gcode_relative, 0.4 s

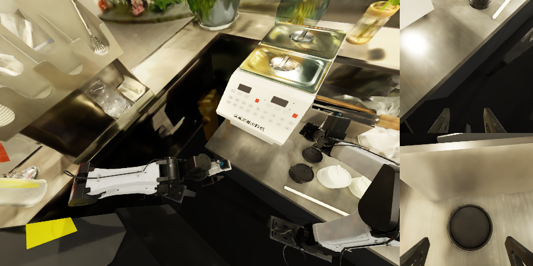R 478 -364 70, 67 -24 -70, -33 -94 0, 93. L 141 49 128, 30 -62 -73, -90 -44 0, 42. Camera 34 15 729, 40 27 -88, 30 -94 -15

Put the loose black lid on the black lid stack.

T1 G91 G1 X-0.7 Y-0.3 Z-0.5 A0.3 B0.0 C0.1 S94.6
T2 G91 G1 X0.0 Y0.0 Z0.0 A0.0 B0.0 C0.0 S42.4
